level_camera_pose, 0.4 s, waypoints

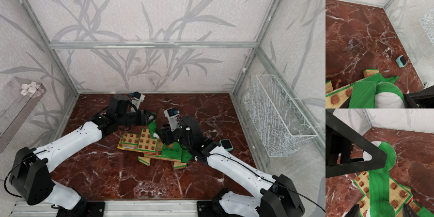R -11 638 417, -70 40 60, 72 32 62, 49. L -58 622 470, 75 49 44, 66 -61 -44, 52. Camera 876, 0 77 64, 100 1 0
R497659354430540560572532562049 L486656368575549544566439456052

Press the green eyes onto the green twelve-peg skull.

R493662357431540560572532562048 L486656367575550544566439456010
